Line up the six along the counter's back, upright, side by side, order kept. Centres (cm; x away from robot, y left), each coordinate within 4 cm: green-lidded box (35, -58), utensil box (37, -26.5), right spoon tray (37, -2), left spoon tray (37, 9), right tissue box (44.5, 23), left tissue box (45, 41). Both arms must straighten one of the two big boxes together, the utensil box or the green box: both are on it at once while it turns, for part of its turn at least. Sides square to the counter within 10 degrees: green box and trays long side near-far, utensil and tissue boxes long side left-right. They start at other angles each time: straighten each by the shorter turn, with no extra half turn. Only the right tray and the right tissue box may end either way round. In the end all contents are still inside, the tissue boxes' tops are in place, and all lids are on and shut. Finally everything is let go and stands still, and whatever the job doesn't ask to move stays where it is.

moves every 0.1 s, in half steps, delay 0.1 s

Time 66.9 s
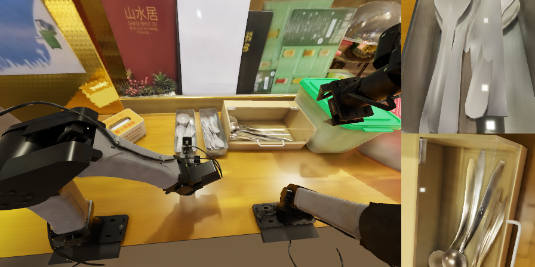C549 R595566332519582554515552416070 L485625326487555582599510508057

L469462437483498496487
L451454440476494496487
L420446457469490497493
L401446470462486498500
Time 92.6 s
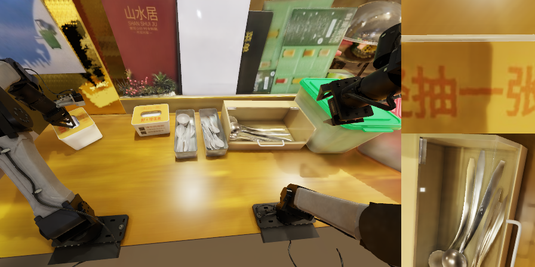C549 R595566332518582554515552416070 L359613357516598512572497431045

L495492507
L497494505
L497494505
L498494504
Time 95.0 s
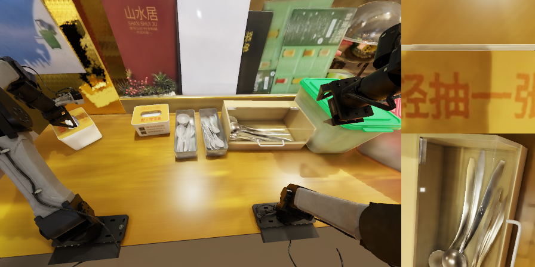C549 R595566332518582554515552416070 L359611358515598515573500432072

L540500514500470500500
L557502523502462499500
L571502533503458497500
L572502537506454498500
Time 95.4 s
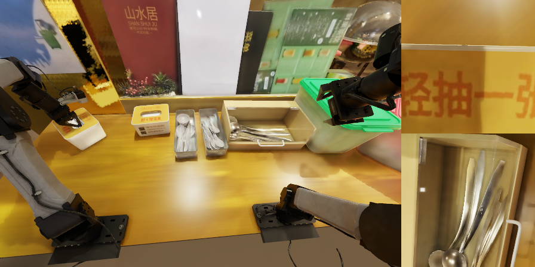C549 R595566332518582554515552416070 L366611359513598516582498443072

L570500541507452499500
L565500542508452501500
L564500543510450500500
L564500540510450502500
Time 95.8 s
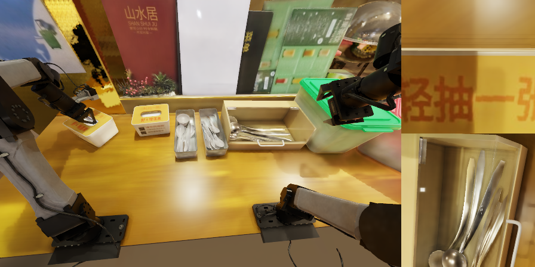C549 R595566332518582554515552416070 L377611363512597519591497458072

L563500539510450502500
L563500539510450502500
L560500539513450503500
L560500539513448503500
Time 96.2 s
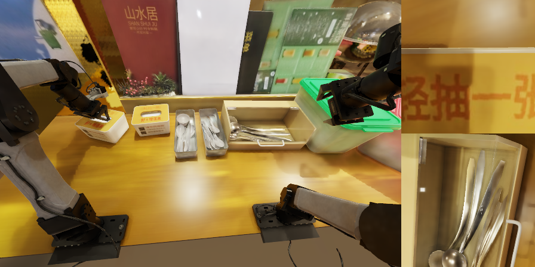C549 R595566332518582554515552416070 L390611367507597523598497480072

L559498537514448504500
L557500538512450505500
L553500537512452505500
L535500531512462505500
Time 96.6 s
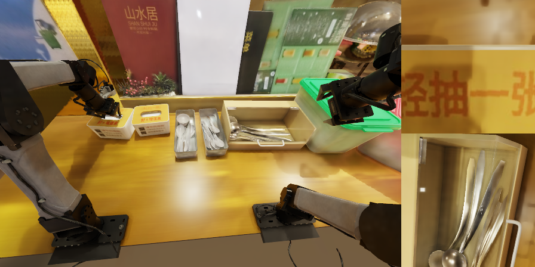C549 R595566332518582554515552416070 L399611370502597525600498498072

L520500525511470504500
L512502521511480504500
L512502521509484505500
L509502521509488505500
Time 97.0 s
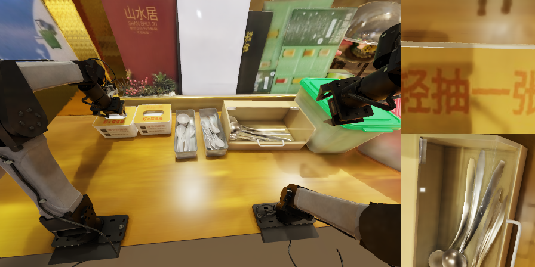C549 R595566332518582554515552416070 L403611372498596526599499510072

L506502521508492504500
L505502519508496504474
L505502519508496504474
L504502517508496504486
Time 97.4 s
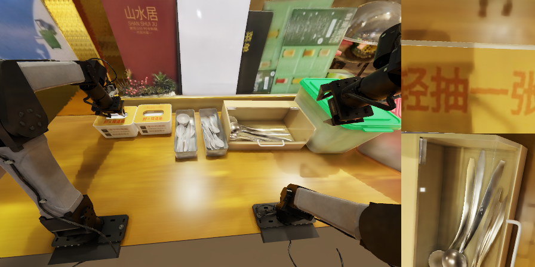C549 R595566332518582554515552416070 L404611372497596527599500513053

L500502518508496504500
L497502515507498505500
L500500500500500500500
L500500500500500500500
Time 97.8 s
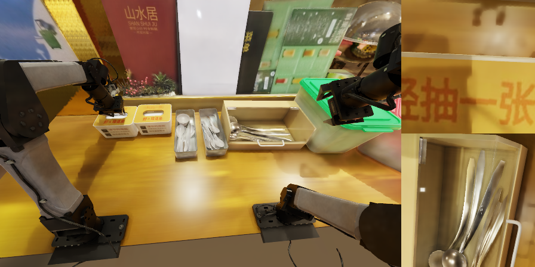C549 R595566332518582554515552416070 L405611374497596529599499514047

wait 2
L500490497
L501478494
L501458494
L501440494
L501426486504500502524
L503426472507500502524
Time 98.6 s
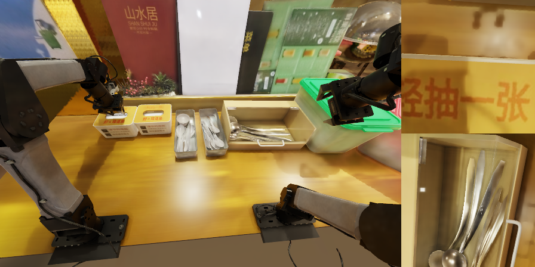C549 R595566332518582554515552416070 L405608375497595530599499514052

L507422445513500503513
L509420428515500503500
L511414406517500504500
L510406399522500505500
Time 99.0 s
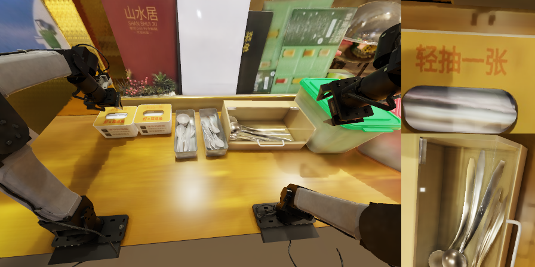C549 R595566332518582554515552416070 L406596367496592538599499514070

L510408386522500505500
L509412379519500505500
L510420373511500504500
L510430367505500503500
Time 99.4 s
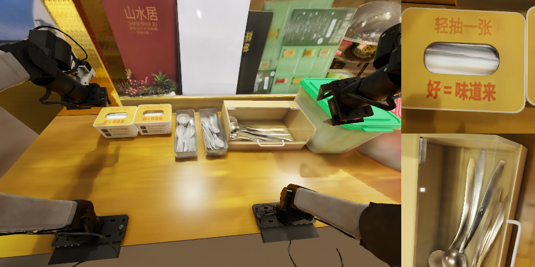C549 R595566332518582554515552416070 L408576348494583555599498513070

L511446372
L511458377491500502500
L508474400487500500500
L504476419487498500500
